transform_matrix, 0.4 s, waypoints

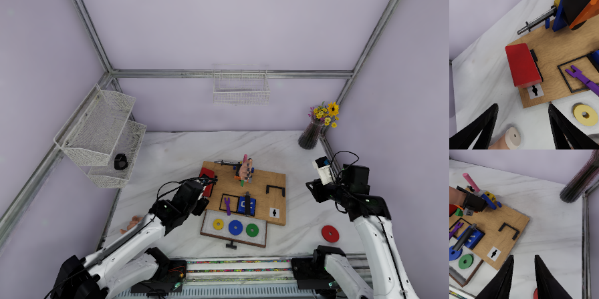R 253 -283 219, 68 22 -70, 31 -95 0, 30. L 253 173 138, 68 -14 -72, -48 -82 -30, 77. Camera -119 71 883, 63 -2 -77, -2 -100 1
right matrix: 0.667 0.308 0.679 0.253 0.217 -0.952 0.218 -0.283 0.713 0.002 -0.701 0.219; gripper: 0.030
left matrix: 0.551 -0.480 0.683 0.253 -0.551 -0.824 -0.135 0.173 0.627 -0.301 -0.718 0.138; gripper: 0.077

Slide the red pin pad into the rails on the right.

right matrix: 0.667 0.307 0.679 0.253 0.217 -0.952 0.217 -0.283 0.713 0.003 -0.701 0.219
left matrix: 0.617 -0.294 0.730 0.271 -0.252 -0.953 -0.171 0.160 0.745 -0.079 -0.662 0.121; gripper: 0.082
